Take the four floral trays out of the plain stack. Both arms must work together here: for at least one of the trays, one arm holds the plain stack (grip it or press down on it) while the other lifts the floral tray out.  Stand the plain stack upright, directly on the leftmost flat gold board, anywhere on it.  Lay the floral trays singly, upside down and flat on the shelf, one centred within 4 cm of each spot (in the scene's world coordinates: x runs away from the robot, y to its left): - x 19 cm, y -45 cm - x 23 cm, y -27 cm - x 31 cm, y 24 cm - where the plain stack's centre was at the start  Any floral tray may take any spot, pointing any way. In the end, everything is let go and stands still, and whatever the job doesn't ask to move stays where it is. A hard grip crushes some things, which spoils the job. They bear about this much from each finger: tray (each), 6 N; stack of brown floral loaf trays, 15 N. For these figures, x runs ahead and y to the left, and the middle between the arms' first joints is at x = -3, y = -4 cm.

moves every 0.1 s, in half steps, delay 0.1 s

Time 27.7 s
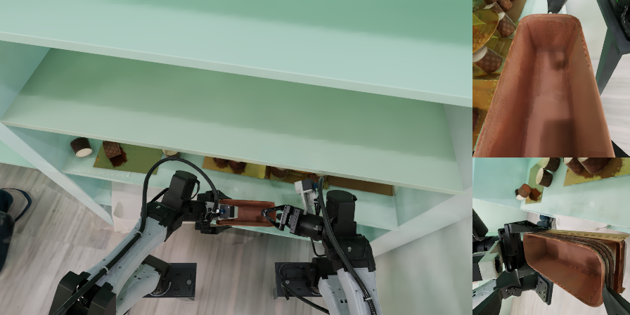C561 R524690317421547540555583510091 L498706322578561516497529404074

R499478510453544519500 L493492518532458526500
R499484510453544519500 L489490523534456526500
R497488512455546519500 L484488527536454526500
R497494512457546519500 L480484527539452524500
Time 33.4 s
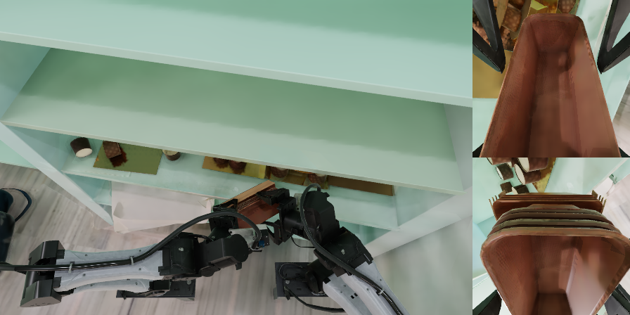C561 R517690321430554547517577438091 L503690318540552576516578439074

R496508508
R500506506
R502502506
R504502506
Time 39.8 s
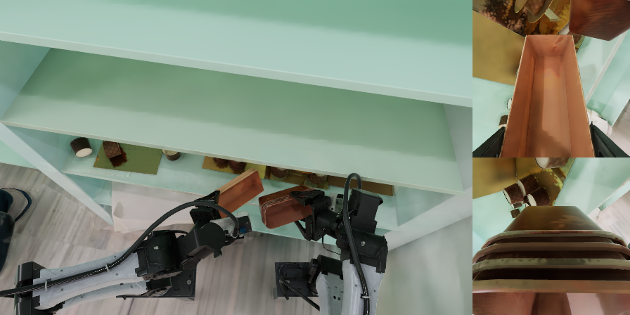C561 R540686322441558556516577438073 L491686323537547580534574441074

L442544532487488485500
L454548531487492485500
L462548534487492483500
L466550538487492481500
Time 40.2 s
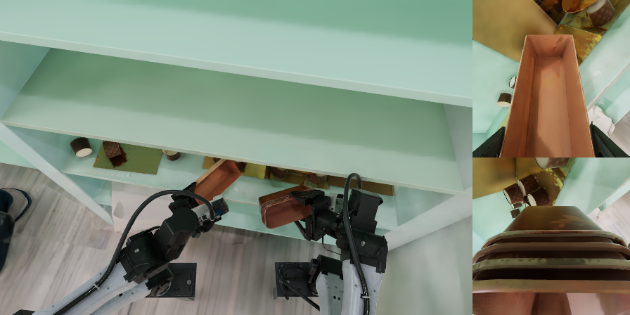C561 R540686322441558556516577438073 L477689331529545585551567447074

L476552534485494483500
L476552536485496483500
L474554542485492481500
L474554542485492483500
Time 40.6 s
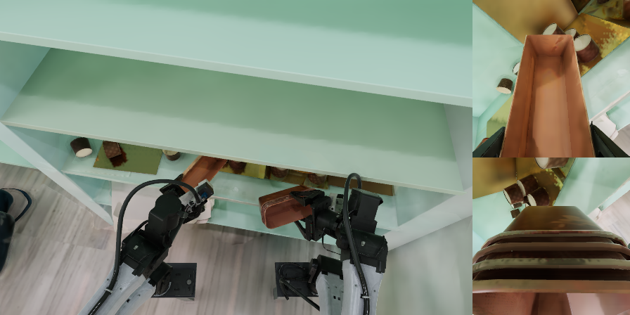C561 R540686322441558556516577438073 L468692340522544587565560453074

L470552540487492481500
L462546540487490479500
L458544541489490477500
L458538539488490473500
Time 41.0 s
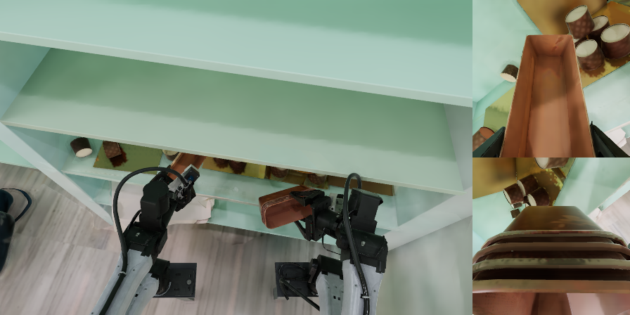C561 R540686322441558556516577438073 L458695349515544589575554461074

L456534537490492471500
L454528537490490471500
L477516523495498476500
L476502528499498476500
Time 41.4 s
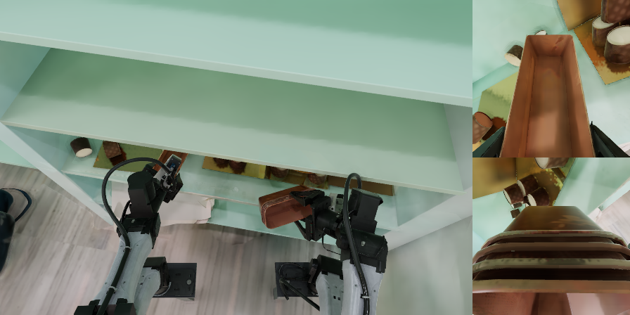C561 R540686322441558556516577438073 L448701356510547588583544467074

L464486540504496474500
L449490549502490470500
L472494536501496476500
L474498538498496474500
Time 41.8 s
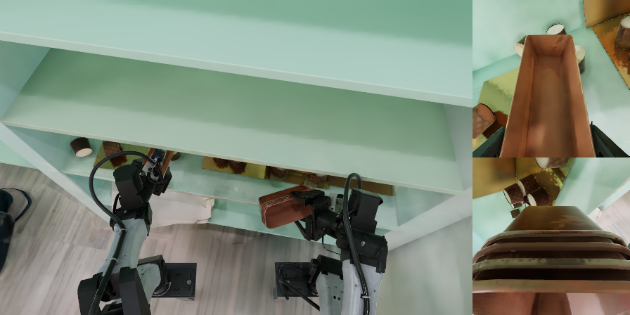C561 R540686322441558556516577438073 L438702362507548588590534474074

L465500544500494472500
L447506553500490468500
L451516555496490466500
L457526559494490464500
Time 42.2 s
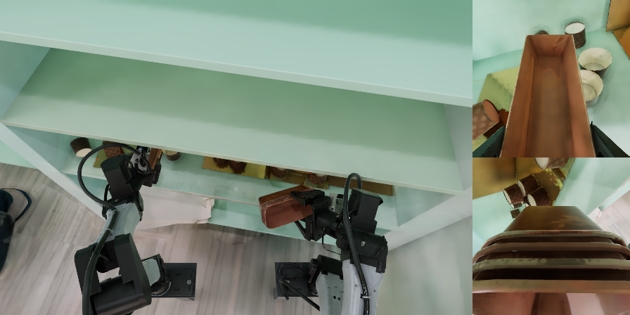C561 R540686322441558556516577438073 L429704368506548587595524481074

L463526558496490464500
L480516539498494472500
L490520531499496476500
L494522530499498478500
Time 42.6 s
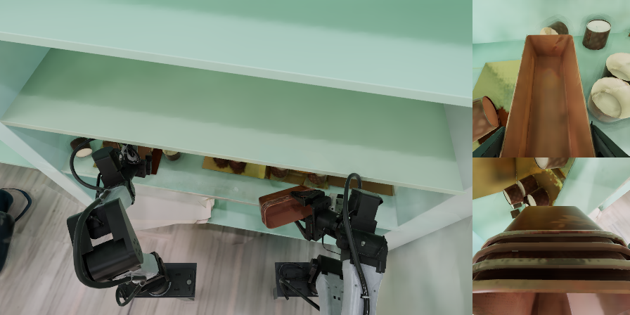C561 R540686322441558556516577438073 L421708376506551586599510487074

L490528531497496480500
L493526524497496482500
L499522520501498486500
L503520514501500490500
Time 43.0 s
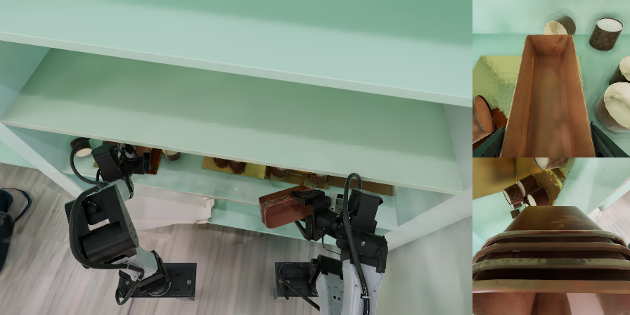C561 R540686322441558556516577438073 L419712380506552585599504490074

L505522510499502490500
L504522508499502490500
L504516508502502492500
L506516506502502492500
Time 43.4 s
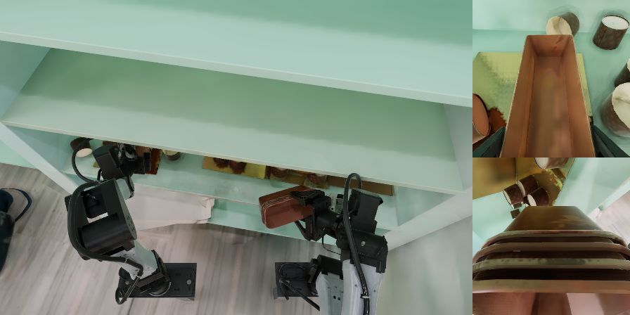C561 R540686322441558556516577438073 L418715381506553585600502491074

L508518504502502492500
L510522501500504492500
L512520497498504492500
L512518497498504492500
